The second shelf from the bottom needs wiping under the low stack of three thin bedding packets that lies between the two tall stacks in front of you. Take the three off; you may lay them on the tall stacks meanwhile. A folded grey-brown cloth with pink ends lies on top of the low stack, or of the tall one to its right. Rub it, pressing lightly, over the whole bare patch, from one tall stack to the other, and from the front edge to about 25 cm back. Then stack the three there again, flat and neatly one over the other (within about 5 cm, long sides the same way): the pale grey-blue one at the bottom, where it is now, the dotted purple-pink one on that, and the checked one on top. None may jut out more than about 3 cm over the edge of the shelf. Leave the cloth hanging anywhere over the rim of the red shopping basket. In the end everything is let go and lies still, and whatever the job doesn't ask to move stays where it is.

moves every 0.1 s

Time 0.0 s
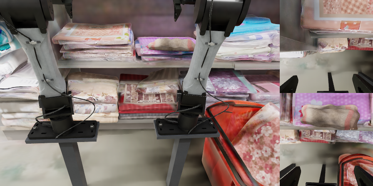C533 R544531425496589546600500509092 L427531413496589545599499510093

R501508503508492491482
R502517506515484481482
R502521504520477473490
R502520501521474469500
R503521502521473467500
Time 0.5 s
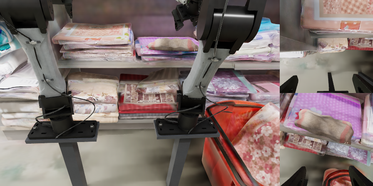C533 R545539428503574568593473525074 L427531413496589545599499510093

R503524503520472466500
R502526503519472465500
R501526503519472465500
R501526505519474465500
R498527508518474466500
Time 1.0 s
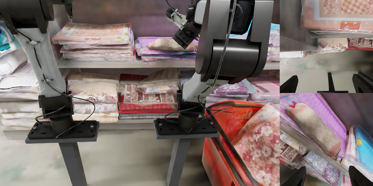C533 R548550432504545589561428533074 L427531413496589545599499510093

R495531512517477467481
R494534514517479468481
R493538517516484470491
R494542520514487471500
R494549522512490473500
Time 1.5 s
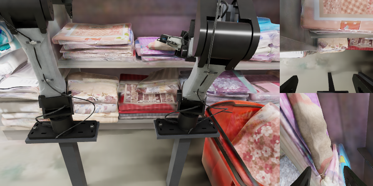C533 R548560442497511599521403512056 L427531413496589545599499510093

R493550523512492473500
R494540513504495482500
R495528504497497490500
R494503499500497495500
R494496500502497497500
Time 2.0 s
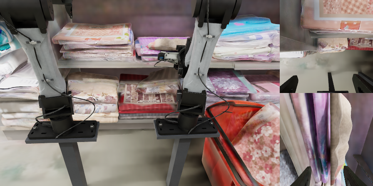C533 R549573447496507600503400507056 L427531413496589545599499510093

R494497499502497498500
R494497499502497499500
R495499499
R497502499
R498501500
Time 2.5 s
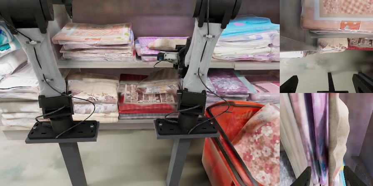C533 R547572447493506600502400506056 L427531413496589545599499510093

hold
hold
hold
hold
R500495509500500500486
R499489519500500500486
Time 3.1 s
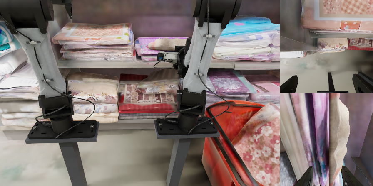C533 R546573447492507599502400507046 L427531413496589545599499510093

R499486527500501500486
R501483530502501499492
R503488528
R504492528501503500500
R504493520501503500464
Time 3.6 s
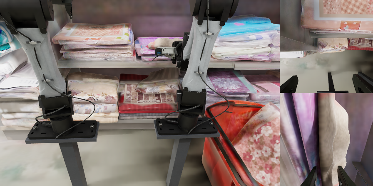C533 R545569457490506599501400506025 L427531413496589545599499510093

R505493512501503500464
R506498506500503500487
R505501504499503500488
R505501504499503500488
R505501504499503500488
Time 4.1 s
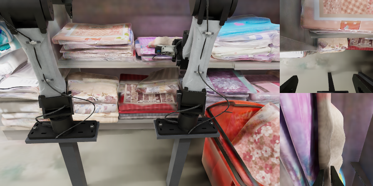C533 R545568459490505599501400505013 L427531413496589545599499510093

R506492501499503500490
R505483496
R504473491
R503468488
R503462489504501500490
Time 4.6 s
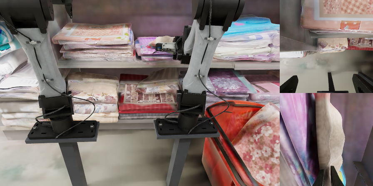C533 R545565456492512599502401512012 L427531413496589545599499510093

R503456490506501499490
R503462494507500499490
R503469498508500499490
R503480500506500499490
R504484500505500500490
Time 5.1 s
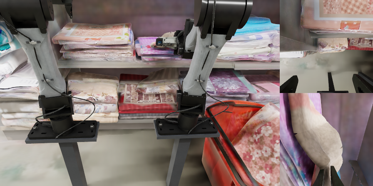C533 R545559454492510599502401510012 L427531413496589545599499510093

R504484500505500500490
R504484500505501500490
R503485500504500500490
R501487500504500500490
R500491500
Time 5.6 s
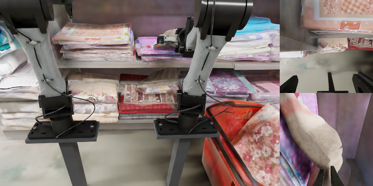C533 R546556455493507600501400507012 L427531413496589545599499510093

R499497499
R499498500
R499498500
hold
hold
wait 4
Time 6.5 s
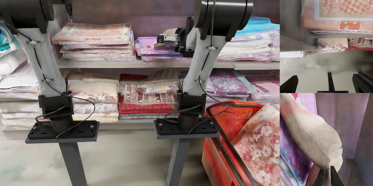C533 R546555455492506600502400506012 L427531413496589545599499510093

R510484481499500500490
R520468463497500499490
R529454454 L526510503502513505500
R530449457502497498490 L552519507504525511500
R536463467499495498490 L570525506505533515500
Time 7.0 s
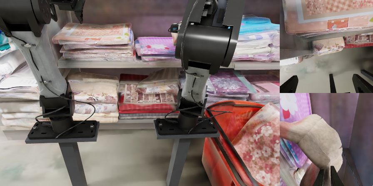C533 R561540439499509600504400509012 L439536415501588547600503491093

R540473474498493498490 L569523504507534517500
R548482485498491498490 L565524505507533519500
R552489492498489499490 L563526506508533520500
R559497499497489500490 L563526509512529522500
R563500501497490501490 L562526511515527524500
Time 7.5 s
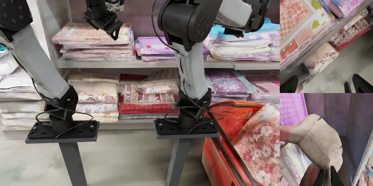C533 R590530434500509600504400509012 L471548418510582556579528445093

R565498502498491500490 L560528514521521526463
R567495502500491499490 L558531517525517528463
R569497502500492499490 L555530518531513530482
R571499502499493500490 L552529520536510532500
R544503502499494500490 L550529519539508533500
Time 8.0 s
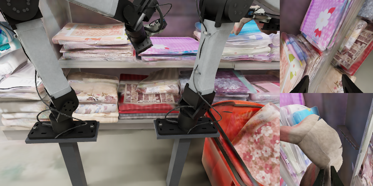C533 R622526434497510599504401510012 L503560427513554583551568448056

R518506502500495499490 L547530519540507536500
R499507503500495499490 L543531518537506538500
R498508503500497501490 L539533518533505541500
R499510503 L533532520526504539500
R500511503499498502490 L531530522521504536500
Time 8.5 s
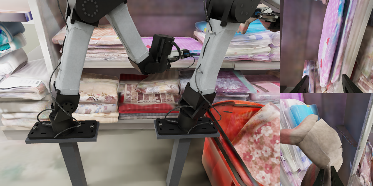C533 R624525434494509599501400509012 L524572437514511598521597486056

R500511503499498503490 L528517528515503527483
R500510502 L527504533512503519483
R500507502 L519497538507502510492
R499504501 L514496541505502505500
R499504500 L509496529503502502500
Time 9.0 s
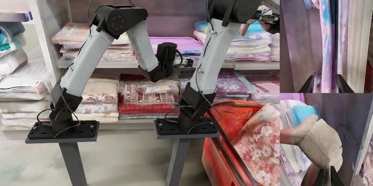C533 R624526435493509599502400509012 L532576450515502599501600498040

R500504500 L507498515
R500504500 L506499506
R500504500 L506498505
R500503500 L505498505
R499502500 L505498505
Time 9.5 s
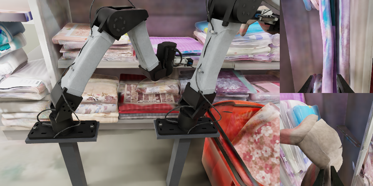C533 R624527435493509599503400509012 L533576452516502599500600498040

L503499504
L501500503
hold
hold
hold
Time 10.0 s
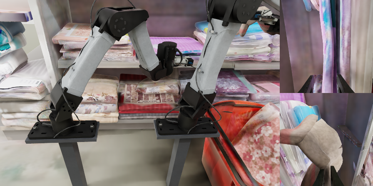C533 R624527435493509599503401509012 L533576453517501599500600499040

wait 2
L501500507
L502500515
L503501521
L504501522
L503500515500500499461
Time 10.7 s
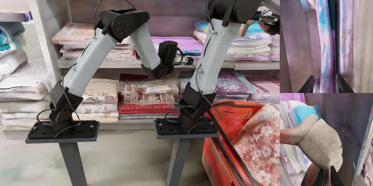C533 R624527435493509599503401509012 L535578459517503599498600497028

L500497510500500499461
L498487507502499496485
L496488505502499497500
L496488505502499497500
L496488505502499497500
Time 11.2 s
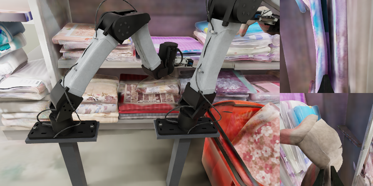C533 R624527435493509599503401509012 L536579460518504598497600497000

L497486496502499497500
L497484487502499497500
L498482479502499497500
L498482471
L498486467
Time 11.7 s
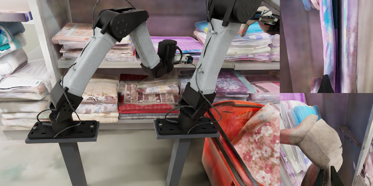C533 R624527435493509599503401509012 L534575457517501599500600499000

L501489463
L500498471
L498506480
L497508486499499501540
L497509488498499502540
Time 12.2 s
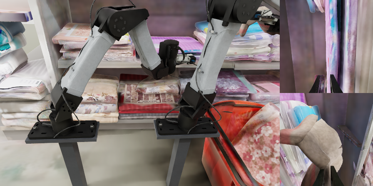C533 R624527435493509599503401509012 L535573452517500599502600500029

L498510488498499502534
L498510488498500502511
L498510488498500502506
L499510488
L500505490
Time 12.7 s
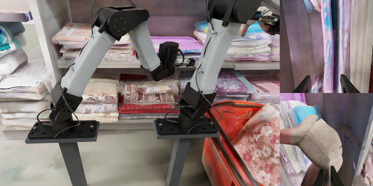C533 R624527435493509599503401509012 L534575450516501599500600499051

L501501493
L509498505
L518496515
L527495523
L531501527
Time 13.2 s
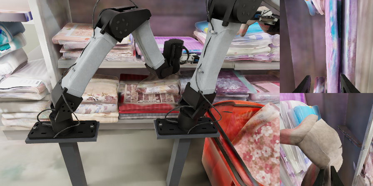C533 R624527435493509599503401509012 L540572453516500599502600499051

L522510519
L512511511
L505509506
L505508506
L504508506
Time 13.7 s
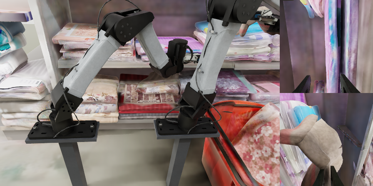C533 R624527435493509599503401509012 L544573455516501599501600499051

L504508506
L503508505
L501505504
L500502503
hold
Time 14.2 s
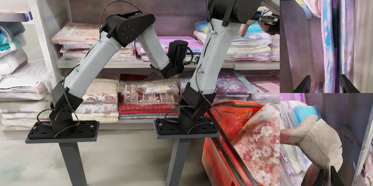C533 R624527435493509599504401509012 L544575457516502599500600498051

hold
hold
hold
hold
hold
L483500500498500500491
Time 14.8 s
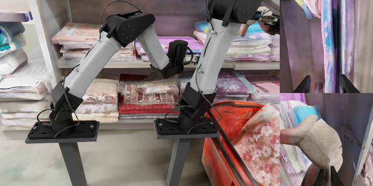C533 R624527435493509599504401509012 L544575457517502599500600498049

L465500499496500500491
L450500499494500500495
L446487499495500497500
L456478500498500495500
L466481502498501495500
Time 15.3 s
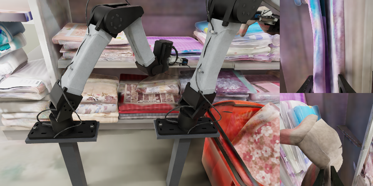C533 R624527435493509599504401509012 L528579457516511598498599490043

L473484508500500496500
L476488512
L480482510
L481474508
L483466506501496499500
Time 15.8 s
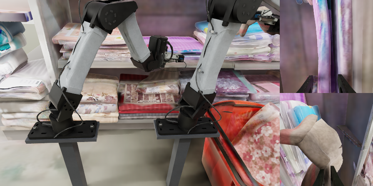C533 R624527435493509599504401509012 L524577460520513597498599487043

L484459505502496498500
L500462507503497497500
L517464507504498496500
L527464510506498494500
L533464512507498493500
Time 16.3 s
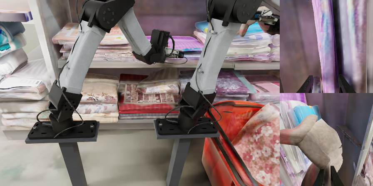C533 R624527435493509599504401509012 L526574464516517597495599484043

L536467510506499493500
L535469509506499494500
L531483507503498497500
L531489507502498498500
L521485504503498497500
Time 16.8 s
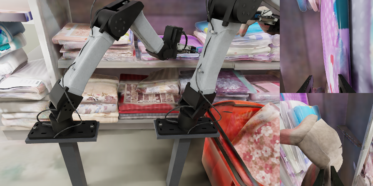C533 R624527435493509599504401509012 L540569469517513598498599487043

L510483500503498496500
L502490498502498498500
L500496497
L500496497
L500497497
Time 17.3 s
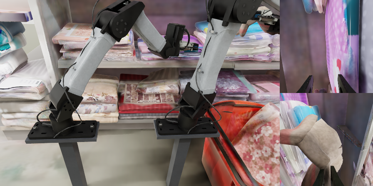C533 R624527434493509599504401509012 L541566470517511598500599489043

L501497497
L501497497
L501497498
L500497499
L500497500
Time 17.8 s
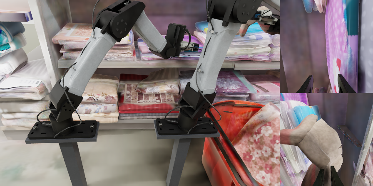C533 R624527434493509599504401509012 L541566469516511598500599489043

L500497500
L500497500
L500497500
L500498500
L500498500
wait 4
L495500480501500500513
L490501461503500500513
R473508507497500499490 L482506447502500502507
R445516513494500499490 L477505444502500503500
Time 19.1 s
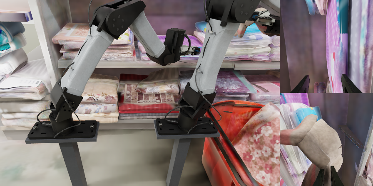C533 R619530435492511599506401512012 L540567457518507598503600493055

R424519520493500498490 L466506451503498503500
R423517521493501495490 L459510457503497503500
R429521520492503496490 L454516460503497504500
R434525521491505497490 L453519460502498505500
R445525530491506499490 L468514473501498506500
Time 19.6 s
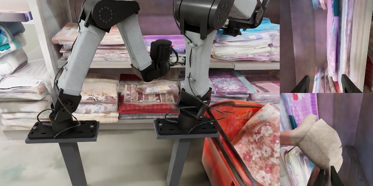C533 R582536444488522597500402522012 L525571440517501598504600499055

R454525539491507500490 L483507486500498505500
R473524554492508502490 L492501495500499503500
R486524565492510502490 L492500496
R499523575492511503490 L493501496
R503511581496511501490 L493500496
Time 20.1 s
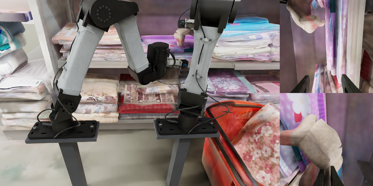C533 R566547466489534593502406534012 L523572438517501599501600499055

R500505579498509499490 L495500498
R495507575498507499490 L497500499
R487512567497505498490
R482515562496503498490
R480518557495501497490
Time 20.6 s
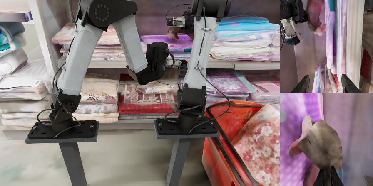C533 R559552494492540592501408540012 L522572437516501599500600499055

R481519556496501497490
R494517552497501497490
R504517548498501498490
R516516545
R522515543
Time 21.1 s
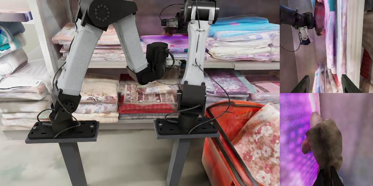C533 R556557513492543590499410543012 L522572437516501599500600499055

R525513542
R530513541
R525512529
R516511516
R508509507
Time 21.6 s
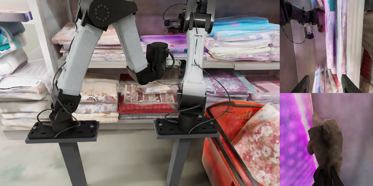C533 R562559523494544590500410544012 L522572437516501599500600499055

R506506506
R506506506
R506506506
R506508504
R505508502
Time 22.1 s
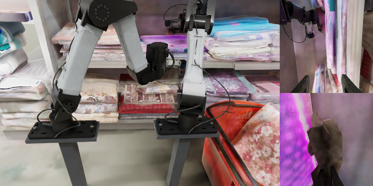C533 R563560525493543590499410543012 L522572437516501599500600499055

R502505501
hold
R500498500
R500498500
R500498500
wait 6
R500504503
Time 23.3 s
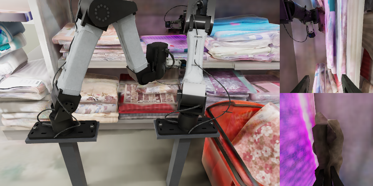C533 R564561525493543590498410543012 L522572437516501599500600499055

R499510505
R499516507
R499522508
R499534504495501501490
R498545499491501502490
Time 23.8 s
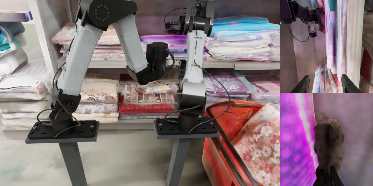C533 R564563527493541591498409541012 L522572437516501599500600499055

R498558496487501502490
R498572494484502502490
R494570486484501503490
R489568477484501503490
R485567469483500503490
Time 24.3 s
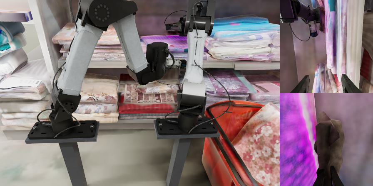C533 R564564526493539592498408539012 L522572437516501599500600499055

R483564463482500503490
R478563460482499504490
R475563459481498504490
R473563458481497504490
R471562458481497505490
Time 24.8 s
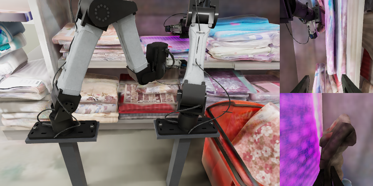C533 R563564516494539592498408539012 L522572437516501599500600499055

R468561458481496505490
R466561457481496505490
R465561457481495505490
R464561456481495505490
R467561464481495506490
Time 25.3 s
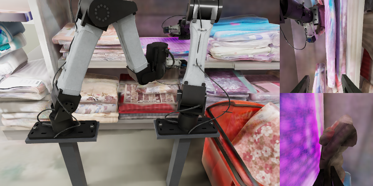C533 R559564506494540591498408540012 L522572437516501599500600499055

R471560472481495506490
R478547482485497504490
R482533487490498503490
R486519491494499502490
R490505494497500501490
R490496494496500501490
R490485493496500501490
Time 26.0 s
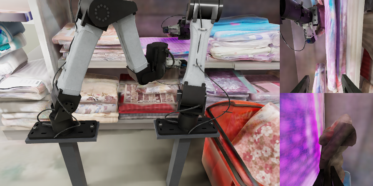C533 R559563505494541591498409541012 L522572437516501599500600499055

R489484494
R490488494
R490491495
R490491496
R490491496
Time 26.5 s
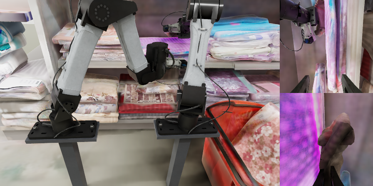C533 R558562505494543590498410543012 L522572437516501599500600499055

R490491496
R491492496
R494493498
R499496498
R502498499
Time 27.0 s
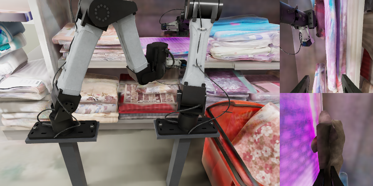C533 R555560504493543590498410543012 L522572437516501599500600499055

R503500499
R503500499
R503500499
R502500499
R502501499
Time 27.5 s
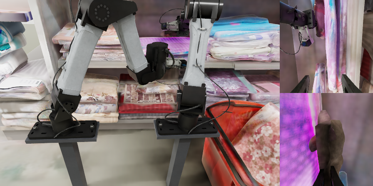C533 R555559504493543590498410543012 L522572437516501599500600499055

R502502499
R501502499
R500502500
R500502500
R500502500
R500502500
R500502500
R500502500
R500502500
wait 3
R506486483502501500490
R512471466505503500490
R519457453508504500490
